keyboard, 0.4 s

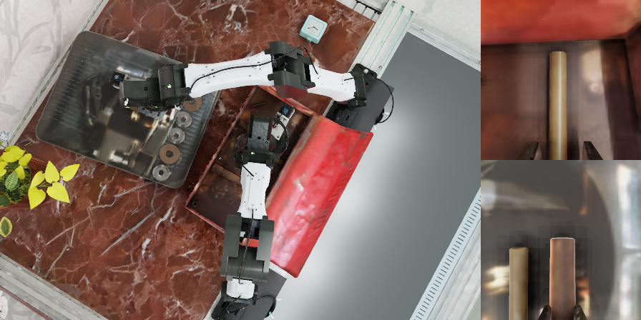R -239 1177 292, -40 90 16, 36 -1 93, 17. L 92 1266 221, 32 84 44, 83 -2 -56, 32. Camera 1292, 0 99 11, 100 0 0

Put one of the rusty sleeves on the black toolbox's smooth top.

R> f6 x17 L> f7
